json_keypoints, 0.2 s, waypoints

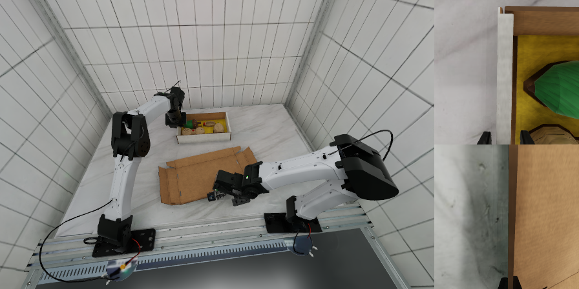R 142 -104 30, 45 6 -89, 88 15 45, 2. L 536 134 54, 38 1 -93, 0 -100 -2, 21. Camera -164 -1 675, 66 -7 -75, -11 -99 0
{"right": {"points": [88.7, -110.5, 137.6, 132.3, -105.6, 25.4, 152.0, -102.2, 35.4]}, "left": {"points": [490.1, 132.0, 165.4, 535.5, 112.9, 54.0, 535.7, 154.4, 54.7]}}

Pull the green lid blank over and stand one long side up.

{"right": {"points": [88.5, -109.7, 137.8, 135.4, -103.5, 27.1, 152.8, -100.6, 36.4]}, "left": {"points": [467.9, 134.9, 203.7, 512.3, 113.6, 92.3, 514.3, 155.3, 92.9]}}
